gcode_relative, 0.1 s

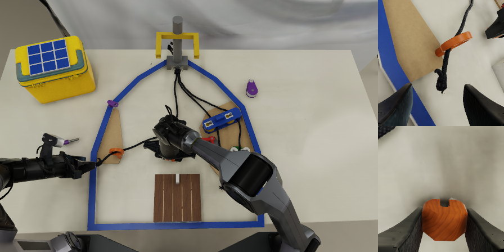R 285 31 23, -2 -2 -100, -23 -97 2, 37. L 246 284 86, 32 -66 -68, -45 -74 50, 47. Camera 9 14 857, 42 -5 -90, -2 -100 5

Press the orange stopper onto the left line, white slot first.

T1 G91 G1 X-1.7 Y6.2 Z11.6 A1.5 B-0.1 C-0.8 S26.7
T2 G91 G1 X0.9 Y-4.4 Z-1.5 A1.1 B1.2 C0.4 S47.4
